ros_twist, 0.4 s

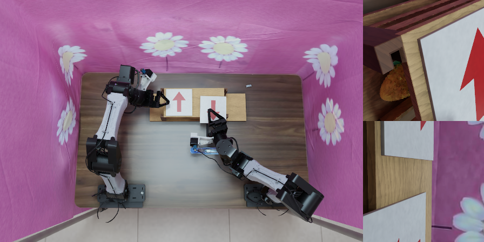R 300 -57 139, 89 35 -30, 32 1 95, 95. L 368 146 125, -2 -70 -72, -18 -70 69, 94. Camera 82 57 1314, 17 0 -99, 0 -100 0

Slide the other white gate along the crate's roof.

right_twist: {linear: {x: 0.001, y: -0.001, z: 0.000}, angular: {x: 0.00, y: 0.00, z: 0.00}}
right_gripper: {position: 0.094}
left_twist: {linear: {x: -0.002, y: -0.075, z: -0.057}, angular: {x: 0.03, y: 0.16, z: 0.15}}
left_gripper: {position: 0.095}
